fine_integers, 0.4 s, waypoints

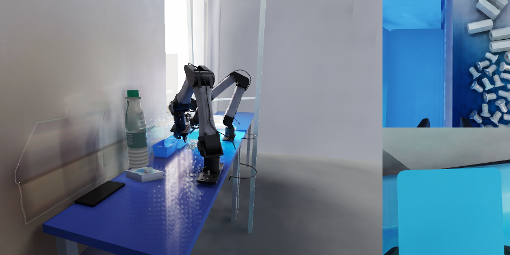R 256 -271 41, 45 -6 -89, -12 -99 1, 92. L 236 -37 41, 4 -49 -87, -100 3 -6, 29. Camera -152 1117 350, 27 -94 -19, -96 -28 0
25635,-27065,4100,30131,-1700,7175,9200,23627,-3746,4131,19094,-20032,5601,2902

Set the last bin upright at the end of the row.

26083,-26729,4114,30288,-1486,7554,5164,23995,-3464,4914,19127,-19897,5723,3016
